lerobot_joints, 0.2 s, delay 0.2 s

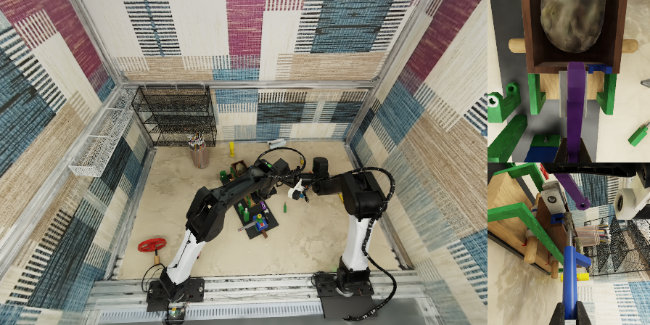R joints 4 121 59 34 -75 -106, 419 -118 104, 18 98 -13, 21 9 97, 11. L joints -50 128 116 -74 -12 -73, 322 -16 104, 19 8 -98, 40 -92 1, 7. Camera -111 61 889, 62 -2 -78, -3 -100 0
{"right_j1.pos": 3.7, "right_j2.pos": 120.6, "right_j3.pos": 59.0, "right_j4.pos": 34.2, "right_j5.pos": -74.6, "right_j6.pos": -106.5, "right_grip.pos": 12, "left_j1.pos": -49.7, "left_j2.pos": 127.7, "left_j3.pos": 116.4, "left_j4.pos": -74.0, "left_j5.pos": -11.6, "left_j6.pos": -72.5, "left_grip.pos": 8}

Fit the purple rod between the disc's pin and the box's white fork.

{"right_j1.pos": 5.5, "right_j2.pos": 123.7, "right_j3.pos": 56.7, "right_j4.pos": 39.9, "right_j5.pos": -77.7, "right_j6.pos": -107.0, "right_grip.pos": 0, "left_j1.pos": -49.7, "left_j2.pos": 127.7, "left_j3.pos": 116.3, "left_j4.pos": -74.0, "left_j5.pos": -11.6, "left_j6.pos": -72.5, "left_grip.pos": 0}
